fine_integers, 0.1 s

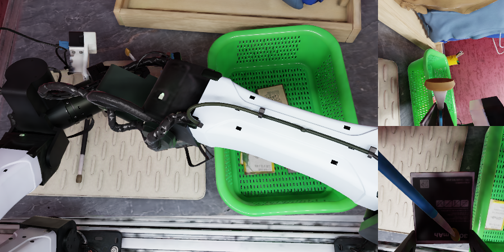R 208 71 137, 26 2 -96, 17 -99 2, 62. L 300 151 174, 56 -80 -21, -13 -33 94, 5. Camera 7 11 705, 34 9 -94, 3 -100 -8
20802,7055,13730,-31005,-2717,-4201,6185,29985,15057,17429,18064,2831,6464,537

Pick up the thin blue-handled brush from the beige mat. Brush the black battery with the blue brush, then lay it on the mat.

20527,7028,13803,-30991,-2727,-4161,5080,34459,16517,18227,18056,2641,7494,0
